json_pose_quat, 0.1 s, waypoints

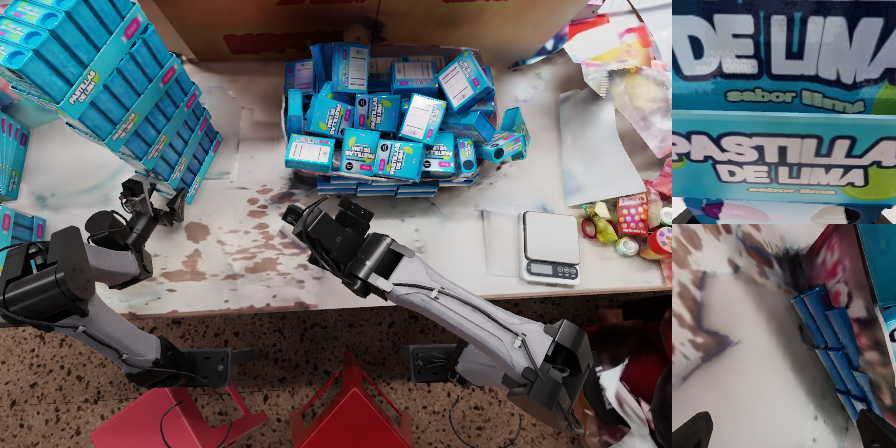R 274 -41 177, 58 14 -80, 74 -50 44, 92. L 423 379 55, 93 -30 -22, -30 -95 1, 81. Camera 61 -43 844, 31 0 -95, -2 -100 -1
{"right": {"position": [0.274, -0.041, 0.177], "rotation": [0.093, 0.814, 0.489, 0.298], "gripper": 0.092}, "left": {"position": [0.423, 0.379, 0.055], "rotation": [0.099, 0.772, -0.117, 0.616], "gripper": 0.081}}

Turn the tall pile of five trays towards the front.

{"right": {"position": [0.273, -0.041, 0.177], "rotation": [0.090, 0.816, 0.488, 0.297]}, "left": {"position": [0.409, 0.370, 0.056], "rotation": [0.073, 0.779, -0.084, 0.617], "gripper": 0.064}}
